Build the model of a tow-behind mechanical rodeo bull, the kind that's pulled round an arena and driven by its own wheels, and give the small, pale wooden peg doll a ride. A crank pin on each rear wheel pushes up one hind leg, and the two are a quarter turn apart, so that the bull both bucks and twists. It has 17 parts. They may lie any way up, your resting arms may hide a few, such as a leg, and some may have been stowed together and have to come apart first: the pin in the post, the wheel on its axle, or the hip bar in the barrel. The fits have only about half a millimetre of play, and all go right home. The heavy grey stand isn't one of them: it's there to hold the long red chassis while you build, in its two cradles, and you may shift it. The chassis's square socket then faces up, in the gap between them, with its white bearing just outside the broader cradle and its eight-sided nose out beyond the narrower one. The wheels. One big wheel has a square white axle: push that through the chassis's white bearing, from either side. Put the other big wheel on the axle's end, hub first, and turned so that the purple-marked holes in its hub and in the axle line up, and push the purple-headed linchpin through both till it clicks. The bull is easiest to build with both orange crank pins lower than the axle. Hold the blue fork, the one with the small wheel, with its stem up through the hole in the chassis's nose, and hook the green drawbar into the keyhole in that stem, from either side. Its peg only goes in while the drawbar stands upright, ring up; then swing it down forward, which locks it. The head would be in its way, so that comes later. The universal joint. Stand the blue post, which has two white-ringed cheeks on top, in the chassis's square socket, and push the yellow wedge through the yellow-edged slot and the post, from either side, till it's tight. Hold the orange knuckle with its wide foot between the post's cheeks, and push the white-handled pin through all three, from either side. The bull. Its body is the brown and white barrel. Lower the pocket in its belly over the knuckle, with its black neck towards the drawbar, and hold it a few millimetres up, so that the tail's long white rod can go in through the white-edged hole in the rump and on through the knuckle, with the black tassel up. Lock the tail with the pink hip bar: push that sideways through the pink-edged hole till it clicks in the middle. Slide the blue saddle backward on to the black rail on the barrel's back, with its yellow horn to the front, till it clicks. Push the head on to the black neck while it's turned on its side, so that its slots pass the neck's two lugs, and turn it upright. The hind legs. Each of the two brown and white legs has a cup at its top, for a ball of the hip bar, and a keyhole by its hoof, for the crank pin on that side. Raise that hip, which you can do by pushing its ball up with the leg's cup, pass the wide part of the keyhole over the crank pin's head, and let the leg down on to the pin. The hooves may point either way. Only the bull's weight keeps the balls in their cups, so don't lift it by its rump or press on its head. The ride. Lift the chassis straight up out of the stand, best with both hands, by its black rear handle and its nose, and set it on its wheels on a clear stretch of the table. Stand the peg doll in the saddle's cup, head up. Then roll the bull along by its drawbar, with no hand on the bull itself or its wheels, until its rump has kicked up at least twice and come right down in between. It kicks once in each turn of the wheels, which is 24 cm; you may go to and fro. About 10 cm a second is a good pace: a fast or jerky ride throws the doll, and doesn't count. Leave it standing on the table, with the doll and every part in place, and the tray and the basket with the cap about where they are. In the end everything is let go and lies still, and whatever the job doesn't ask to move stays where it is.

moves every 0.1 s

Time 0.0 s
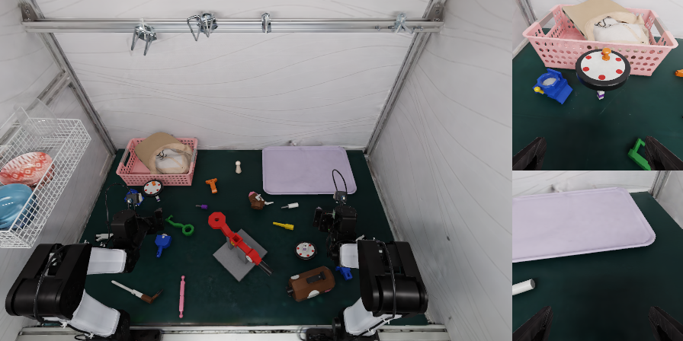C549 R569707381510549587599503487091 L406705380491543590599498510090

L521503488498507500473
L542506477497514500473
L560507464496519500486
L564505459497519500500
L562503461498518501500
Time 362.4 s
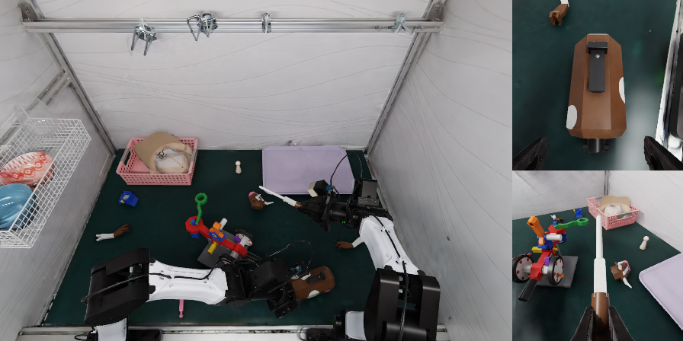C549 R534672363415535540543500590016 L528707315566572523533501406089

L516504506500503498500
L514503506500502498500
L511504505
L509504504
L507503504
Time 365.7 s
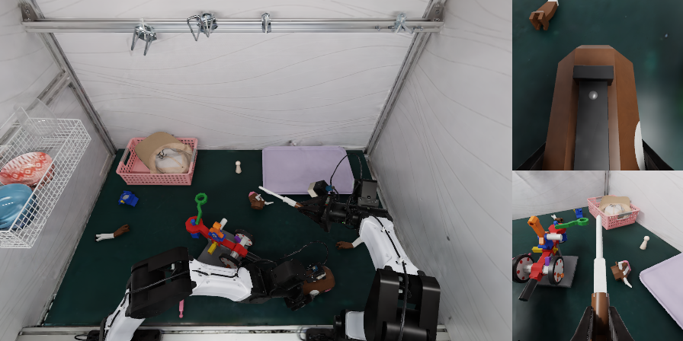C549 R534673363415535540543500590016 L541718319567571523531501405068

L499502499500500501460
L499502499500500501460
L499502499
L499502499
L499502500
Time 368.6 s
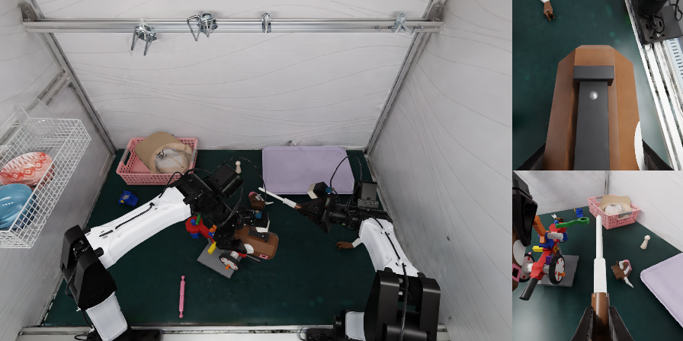C549 R534674360415535540543500590016 L494673337553584485475499403068

R496521451 L443459499498530498490
R496523446503502501490 L446471503498530498490
R496526444502502502490 L465488508500520498490
R496528444499502502490 L483498512503509497490
R496523451498501503490 L497503505502503495490
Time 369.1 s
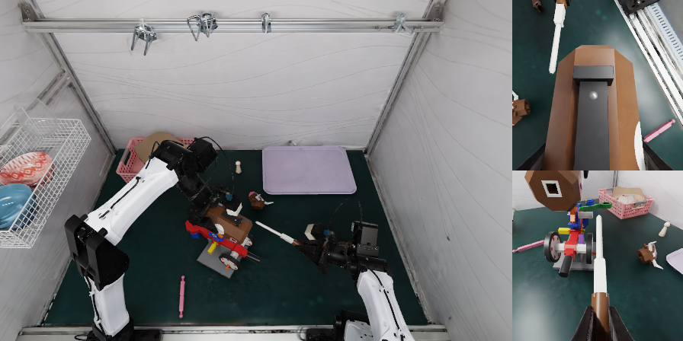C549 R531686336417534543545498589016 L479668347547586478456501410068

R496519456497500503490 L504504501502500495490
R499508477498500502490 L502502497500500496490
R501499494499500502490 L500497493499500496490
R501495502 L497497492
R501495503 L497497492
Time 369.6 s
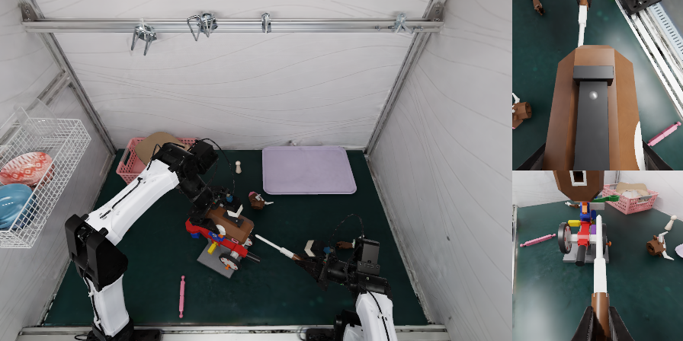C549 R531689329417534544547498589016 L480670348549585478456502410068

R501493503 L498497493
R501493503 L498497493
R501493503 L498497493
R501493503 L498497494
R500493502 L499497495
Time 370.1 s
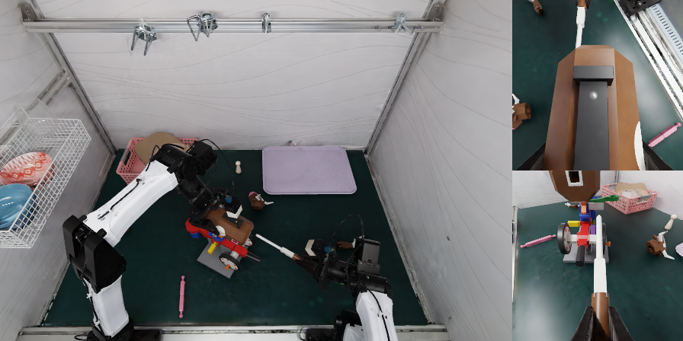C549 R531689329417534544547499588016 L479670347549584478456503410068

R500493502 L499497495
R500495501 L499497496
R500498500 L499497496
L501494499
L502493501
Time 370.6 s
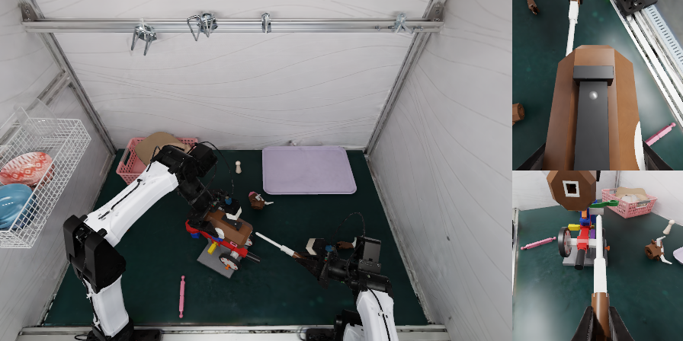C549 R531687330416532544546498589016 L479670345548584476456500410068

L502493501
L502494501
L502493501
L504495505504501495490
L506498508506503492490
R498503495497501500490 L505504509505503493490
R495504491495502500490 L502512508503502495490
R493506487495502499490 L499521508502501497490
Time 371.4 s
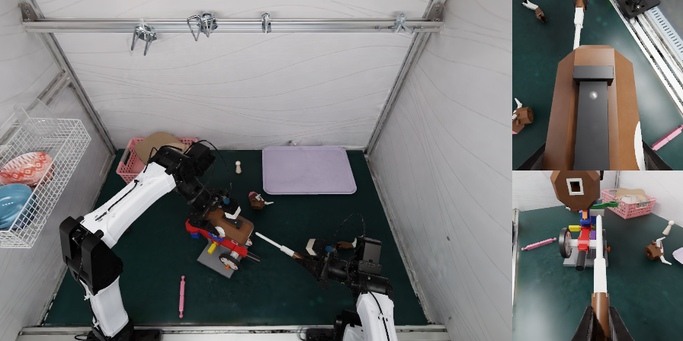C549 R531686329416532545546498589016 L480670347552582478454505411068

R492509485494503499490 L498525507
R493514485492504499490 L498523507502501499490
R494516486490505500490 L499520507
R495516488491505499490 L499516505502500499490
R496515489491505499490 L498515503
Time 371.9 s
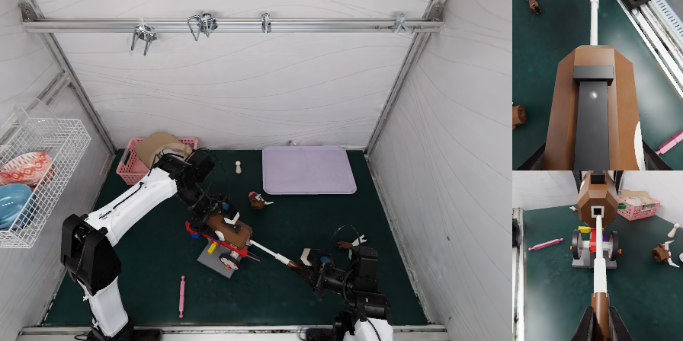C549 R526686323417532545546495589016 L478678347552582478454505411068

R497512493495503499490 L498510502500500500490
R498509497498501499490 L498507501499499500490
R500509500 L498505501
R501509501 L498505501
R501508501 L499505500
R501508501498502499490 L499505500
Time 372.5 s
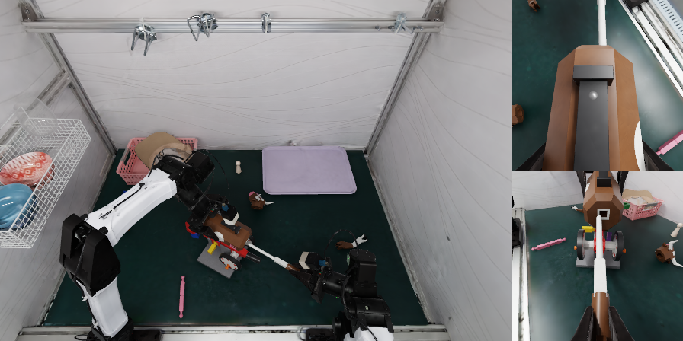C549 R526686321417532545546496589016 L478679347552582478454505411068

R501508501498502499490 L499505500
R501509501 L499504501
R501507501 L500502501
R501504501
hold
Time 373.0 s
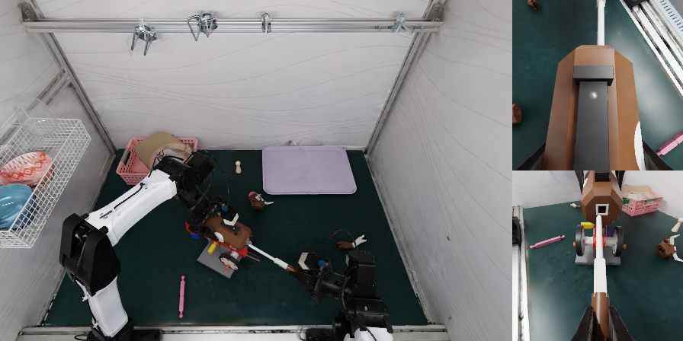C549 R526688321417534545547497588016 L478680348552582477455504411068

hold
hold
hold
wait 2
R500499503 L499502498498501501490
R499498505 L498502496496501501490
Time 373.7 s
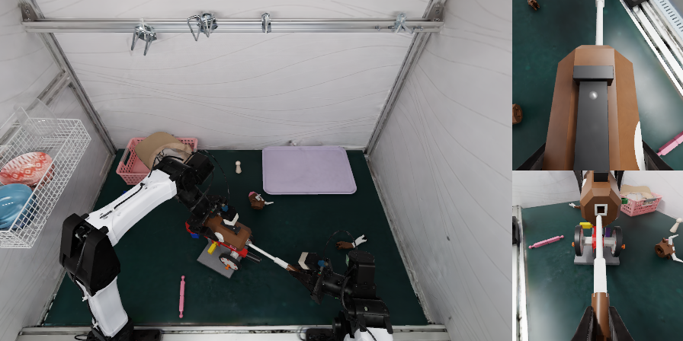C549 R526688321418534546547496588016 L478680347552582477455504411068

R499498505499500500490 L498503496496501501490
R498499505 L498504497495501501490
R499499503498500500490 L498505499497501501490
R499499501 L499506501
L499506501
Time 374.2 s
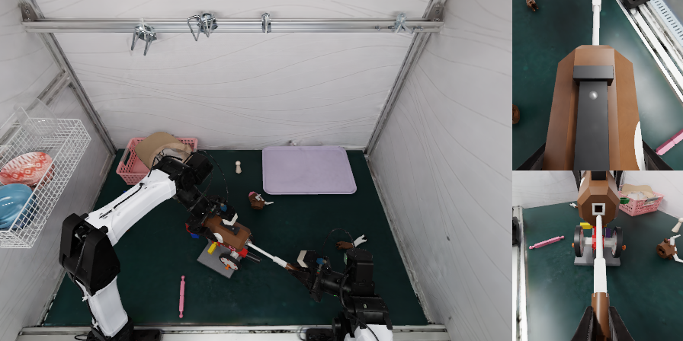C549 R525688322417534545547498588016 L477680347553581476455503411068

L500506501
L500506501
L500506501
L500506501
L500506501
L500505501
L500503501
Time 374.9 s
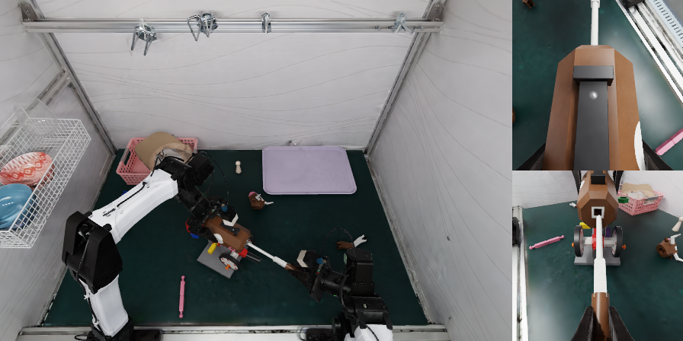C549 R525688322417534545547498588016 L477682347552582474454501411068

hold
R500498500 L500498501
R500498500
R500498500
R500498500
